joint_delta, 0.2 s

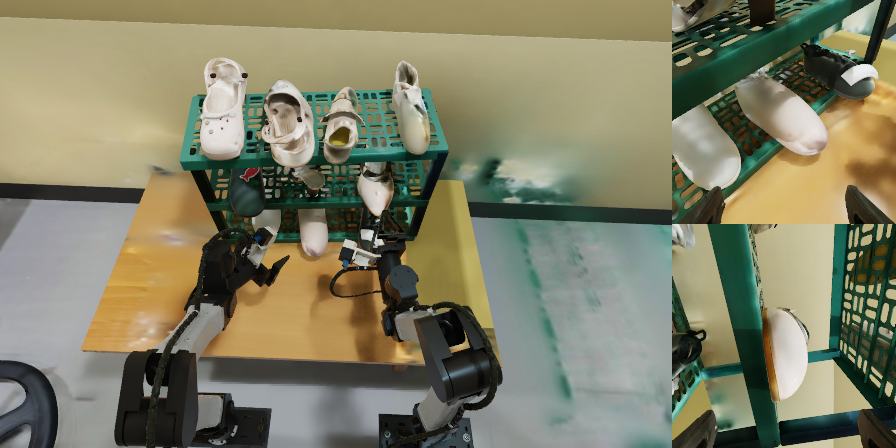R joints 18 98 31 75 9 -88, 432 -116 220, 98 16 14, -13 -8 99, 93. L joints 1 79 34 19 32 24, 382 147 162, 78 -51 -37, -59 -79 -16, 81. Camera -89 -14 998, 55 1 -83, 4 -100 2

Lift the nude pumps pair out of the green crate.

R497488496491499527501 L480498494543468484499
